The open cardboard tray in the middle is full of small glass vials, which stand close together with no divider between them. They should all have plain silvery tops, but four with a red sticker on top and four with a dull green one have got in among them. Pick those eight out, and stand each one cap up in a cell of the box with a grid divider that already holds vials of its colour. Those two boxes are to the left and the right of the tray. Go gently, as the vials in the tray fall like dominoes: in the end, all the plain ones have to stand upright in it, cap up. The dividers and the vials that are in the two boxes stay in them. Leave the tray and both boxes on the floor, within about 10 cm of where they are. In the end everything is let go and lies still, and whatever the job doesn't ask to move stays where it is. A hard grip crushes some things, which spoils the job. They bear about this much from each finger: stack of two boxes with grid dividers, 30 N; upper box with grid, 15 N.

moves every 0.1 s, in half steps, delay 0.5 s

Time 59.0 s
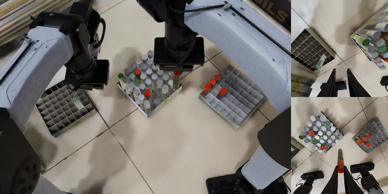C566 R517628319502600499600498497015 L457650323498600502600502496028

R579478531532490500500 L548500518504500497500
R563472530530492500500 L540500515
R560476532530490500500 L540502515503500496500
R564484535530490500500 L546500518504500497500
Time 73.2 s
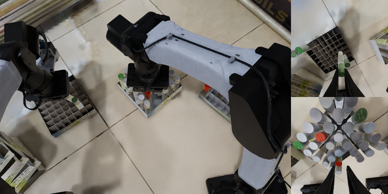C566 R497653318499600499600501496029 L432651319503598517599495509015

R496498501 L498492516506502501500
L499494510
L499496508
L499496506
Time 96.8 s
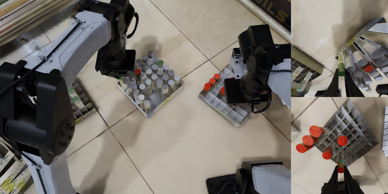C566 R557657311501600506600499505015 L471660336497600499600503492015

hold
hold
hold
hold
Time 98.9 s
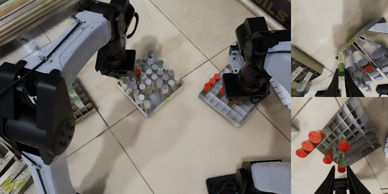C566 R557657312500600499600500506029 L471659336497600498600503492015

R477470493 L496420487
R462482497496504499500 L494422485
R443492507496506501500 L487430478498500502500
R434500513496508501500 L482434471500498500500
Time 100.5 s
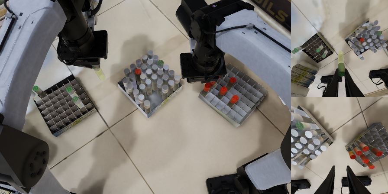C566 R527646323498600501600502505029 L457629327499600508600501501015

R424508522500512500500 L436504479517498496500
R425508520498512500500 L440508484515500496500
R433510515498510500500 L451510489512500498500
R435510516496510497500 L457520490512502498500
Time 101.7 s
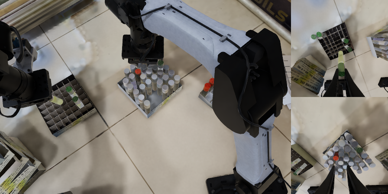C566 R491646337493600505600507498029 L427640311502598519598495519015

R495524491495502493500 L498512512506506501500
R495522491495502493500 L498508514508504501500
R497524492495502493500 L499514510506504499500
R499526494495502493500 L499514508504504499500
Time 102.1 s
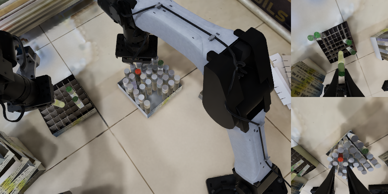C566 R489647337494600504600506496029 L427645311502598520598494518015

R499524492495502493500 L499508510504504499500
R499524492495502493500 L499506510504504501500
R499526492495502493500 L499510508
R499524492495502493500 L499510506
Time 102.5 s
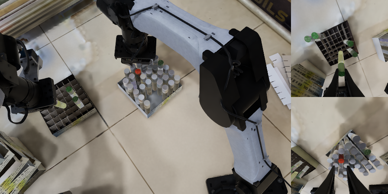C566 R489649337495600503600506496029 L427648312502598521598494518015

R499522492495502493500 L499506506
R499520492497502494500 L499500508
R499518492497502494500 L499498508
R499516492497502496500 L499498506
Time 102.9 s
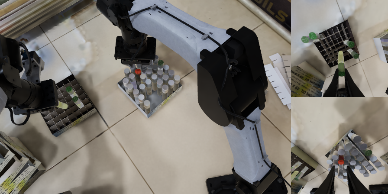C566 R489650337495600502600505496029 L427650312502598522598494517015

R499516494497502496500 L499500504
R499514494497502496500 L499500504
R501512496
R502506498
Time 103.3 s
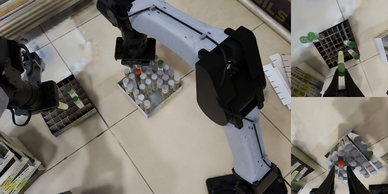C566 R489651337496600501600504496029 L427650312502598522598494517015

hold
hold
hold
hold
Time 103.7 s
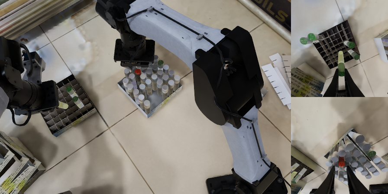C566 R488653336497600500600503495029 L427650312502597522599494516015

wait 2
R502500500 L495492505502498498500
R504500501500500498500 L494488511
R504502499 L494488513
R502504498 L499490510
R502504498 L500498502
R502506498498500498500 L500502498
R502508498 L501504496
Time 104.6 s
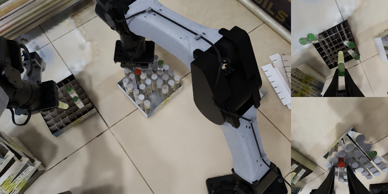C566 R489653336498600499600502495029 L426650313503597523598493516015

R502508498 L503508494
R500510498 L503510494
R500512498496500497500 L503514492
R500516498 L502516488
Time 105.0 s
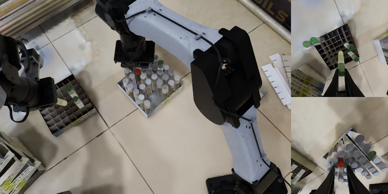C566 R489653336499600500600501495029 L426649314503597524598493516015

R500516498 L502516486
R500514498496500497500 L502512484
R500514498 L500510482
R500516498 L501508480
R500516498496500497500 L501504480
R500516498 L502504486
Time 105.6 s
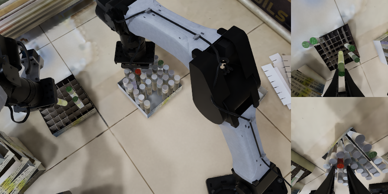C566 R489654336500600499600500495029 L425651314503597524598493516015

R500516498 L503506490
R500512498 L507512495500502502500
R500510498 L510516499
R500510498498500500495 L510518503494504503500
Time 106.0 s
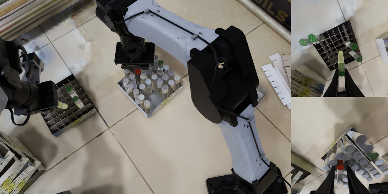C566 R489655336500600498600500495029 L425652313503597522598493517015

R500510498498500500495 L509522505489502505500
R500510498498500500490 L507524507481500506500
R500510498498500500490 L503516508479498507500
R500508498498500500490 L498508512479496507500
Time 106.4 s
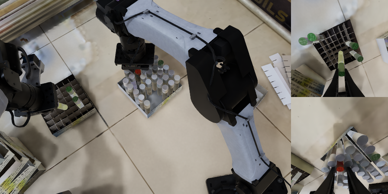C566 R489656336501600497600499495029 L425653312503597523598493517015

R500506500498500500493 L499510506477496507500
R500504500498500500494 L500506502483496506500
R500504500498500500495 L500504500485496506500
R500504500498500500495 L500504500485496506500
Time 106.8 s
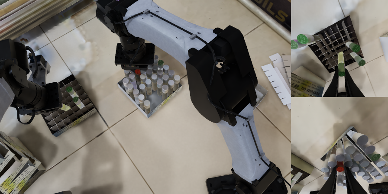C566 R489656336501600497600499495017 L426656314503599516599495514015

R500504500498500500505 L500504502487496506500
R498504500 L500506502489496505500
R500504500 L498502498493496505500
L498498498495498505500
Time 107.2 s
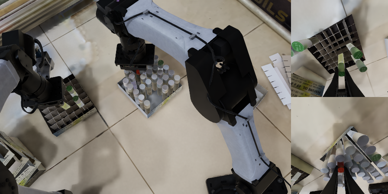C566 R489656336501600497600499495015 L426658316501600507599498515015

R500504498 L499496496497498506500
R498504498 L499496496497498504500
R498504498 L499498496
R500504500 L499498496
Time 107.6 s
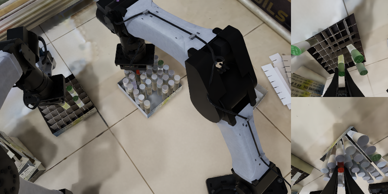C566 R489656336501600497600499495015 L426659317501600503599499516015

hold
hold
R500504498
hold
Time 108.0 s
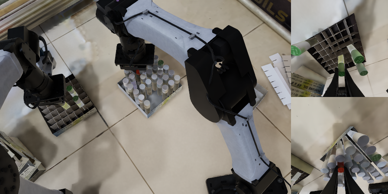C566 R489656336501600497600499495015 L426659317500600502599500516015

hold
hold
hold
R500500498 L502500500498500500514
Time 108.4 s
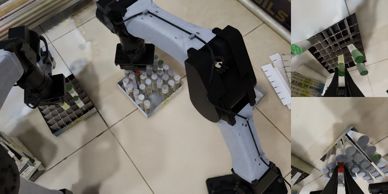C566 R489656336501600497600499495015 L426659316499600502599501517015

R500496498 L500498500500500500514
R500486500 L502500500500500500510
R500478500
R500462500 L502494500
R500448500 L500486498
R502430498 L500472500
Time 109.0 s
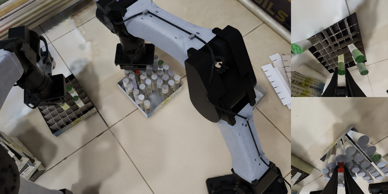C566 R489656336501600497600499495015 L426659316499600502599501517027

R502412498 L500460500
R504398497506500503500 L504452501
R507396495506500503500 L508452499
R514400488507500505500 L520464501
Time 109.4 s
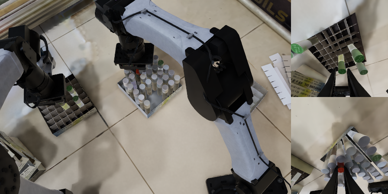C566 R489656336502600495600497495015 L426658316499600501599501517028

R518404482511500508500 L528476502500502500500
R525400479515500510500 L541486508500504500500
R529380482520500515500 L549492513502504500500
R541374481522500515500 L560492522504504501500
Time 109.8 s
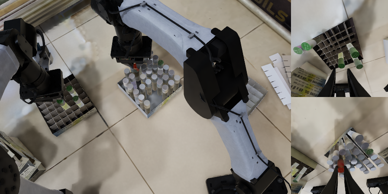C566 R487647337501600496600499495015 L426653318499600502599501516028

R551384481521500511500 L565498529504502499500
R574402477518500504500 L570500534504502499500
R587414479516500502500 L572504534504502499500
R600426479516498500500 L568504533
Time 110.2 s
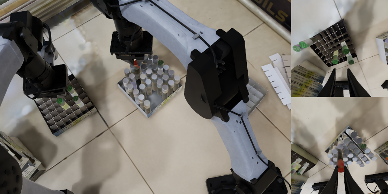C566 R489642336501600496600499495015 L433650319499600502599501513028

R601430481520498501500 L562502532504500499500
R589436486522496501500 L548502531
R584442487526496503500 L547502528504500499500
R584448489530494504500 L547502528
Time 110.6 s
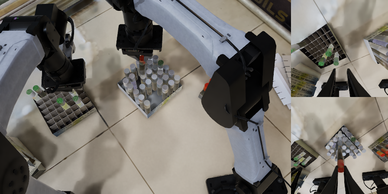C566 R497633332499600499600501494015 L445649323499600503600501508028

R584452489530496504500 L549502529504502501500
R586450491532496504500 L551504527
R586452493532494504500 L549504525504502501500
R582458493530494504500 L545504524
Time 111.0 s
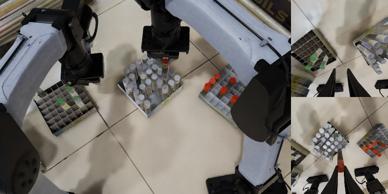C566 R511631328501600499600499493015 L454649327499600505600500506028

R584458491530494502500 L545504524502502500500
R584460491530494502500 L549504527502502500500
R582460491530494502500 L547506522
R584462491530492500500 L550506521502502500500
